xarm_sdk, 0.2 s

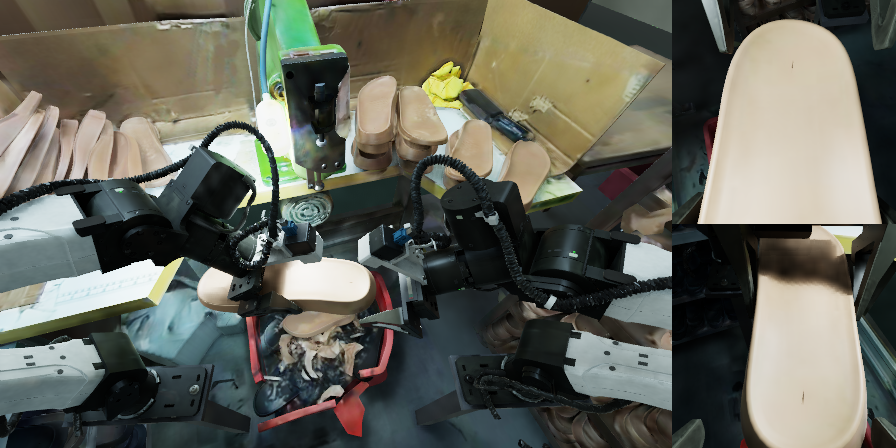R 101 -53 89, 6 84 -54, 100 -5 4, 94. L 123 51 75, -4 -70 -71, -100 9 -3, 86. Camera -87 3 483, 62 -3 -79, -4 -100 1
right.set_servo_cartesian([101.0, -52.5, 88.7, 176.3, -57.3, 90.0])
right.set_gripper_position(850)
left.set_servo_cartesian([123.0, 50.6, 75.3, -177.5, -44.9, -97.1])
left.set_gripper_position(781)

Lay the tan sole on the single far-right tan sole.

right.set_servo_cartesian([112.4, -39.0, 84.6, 174.8, -58.6, 88.7])
left.set_servo_cartesian([123.1, 50.5, 75.4, -177.5, -44.9, -97.1])
left.set_gripper_position(493)
